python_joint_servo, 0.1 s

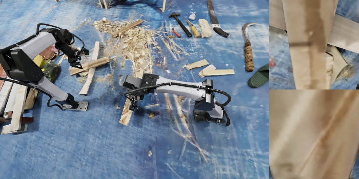R joints 79 137 128 -63 -3 -90, 92 46 95, -1 34 -94, 18 93 33, 64. L joints 0 103 82 -73 5 68, 314 478 110, -5 -9 -99, -92 -38 8, 86. Camera -80 -6 716, 32 7 -94, 9 -100 -4
right.servo_j([1.386, 2.386, 2.241, -1.095, -0.057, -1.563])
right.gripper.move(0.064)
left.servo_j([0.006, 1.790, 1.438, -1.283, 0.093, 1.186])
left.gripper.move(0.086)

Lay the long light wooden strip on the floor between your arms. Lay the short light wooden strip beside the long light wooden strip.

right.servo_j([1.450, 2.520, 2.463, -1.102, -0.026, -1.629])
right.gripper.move(0.024)
left.gripper.move(0.088)
